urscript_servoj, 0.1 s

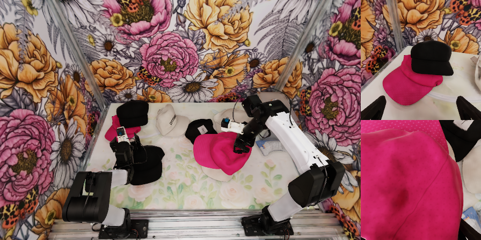R joints 14 91 94 -84 -12 -48, 286 -198 211, 9 23 -97, 89 -46 -3, 87. L joints -2 84 21 50 -18 -3, 387 340 134, 94 27 -21, 27 -96 -2, 93. Camera -133 58 866, 65 0 -76, -2 -100 -1
servoj([0.2410, 1.5949, 1.6439, -1.4736, -0.2048, -0.8339]) # right
rq_move(17) # right
servoj([-0.0338, 1.4576, 0.3665, 0.8763, -0.3115, -0.0539]) # left
rq_move(0) # left

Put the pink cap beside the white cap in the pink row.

servoj([0.1410, 1.5108, 1.5786, -1.4770, -0.1655, -0.7525]) # right
rq_move(46) # right
